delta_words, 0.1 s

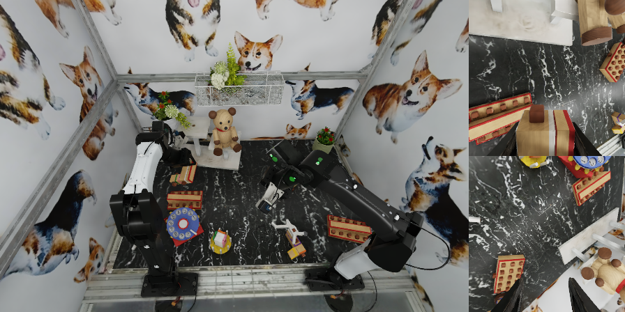R 107 609 377, -39 88 27, -78 -47 41, 47. L -195 662 532, 42 85 32, 91 -39 -15, 47. Camera 884, 0 76 65, 100 0 0

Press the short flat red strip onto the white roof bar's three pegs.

R open 1 L left 34 down 16 away 10 tipnear 1 ccw 2 tipleft 5 close 45
